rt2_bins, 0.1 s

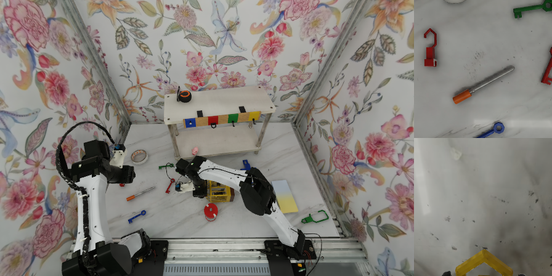R 239 67 37, 1 -6 -100, 100 3 0, 44. L 234 373 222, 40 0 -91, 0 -100 0, 66. Camera -110 31 878, 64 1 -77, 0 -100 -1

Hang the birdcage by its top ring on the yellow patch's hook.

0 128 128 127 128 128 128 130 128 128 128 128 128 128 74
